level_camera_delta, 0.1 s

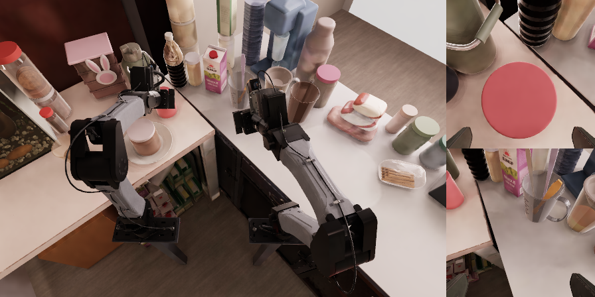R 76 633 501, -25 58 77, 95 0 30, 92. L -247 722 646, 2 72 70, 100 0 -3, 91. Camera 849, -1 86 51, 100 1 0

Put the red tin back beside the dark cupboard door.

R501510498497500499501 L500502498500500501501
